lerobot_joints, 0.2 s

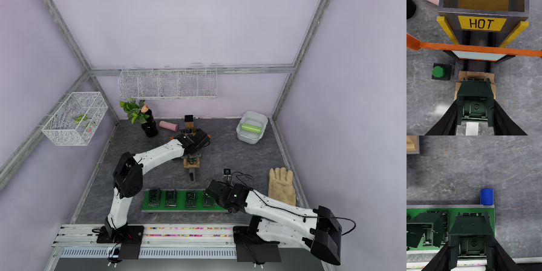R joints 61 58 39 -56 25 57, 155 -175 109, 49 -1 -87, 0 -100 1, 45. L joints -48 122 105 -54 -26 -51, 384 1 113, 51 10 -85, 14 -99 -3, 46. Camera -128 -87 884, 63 2 -77, 1 -100 -2
{"right_j1.pos": 60.5, "right_j2.pos": 58.4, "right_j3.pos": 39.2, "right_j4.pos": -56.2, "right_j5.pos": 25.2, "right_j6.pos": 57.2, "right_grip.pos": 49, "left_j1.pos": -47.8, "left_j2.pos": 122.0, "left_j3.pos": 105.1, "left_j4.pos": -54.4, "left_j5.pos": -26.1, "left_j6.pos": -50.8, "left_grip.pos": 50}

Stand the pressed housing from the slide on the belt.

{"right_j1.pos": 60.4, "right_j2.pos": 58.5, "right_j3.pos": 39.2, "right_j4.pos": -56.6, "right_j5.pos": 25.1, "right_j6.pos": 57.3, "right_grip.pos": 0, "left_j1.pos": -47.8, "left_j2.pos": 122.6, "left_j3.pos": 103.8, "left_j4.pos": -52.6, "left_j5.pos": -26.4, "left_j6.pos": -50.2, "left_grip.pos": 0}
